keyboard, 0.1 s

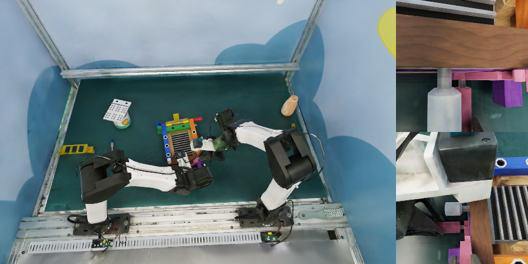R 12 862 427, -71 69 -16, -21 0 98, 10. L -25 926 376, 11 82 56, 94 -27 20, 14. Camera 946, 0 84 54, 100 0 0

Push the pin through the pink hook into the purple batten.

R> x10 L> w1 x14
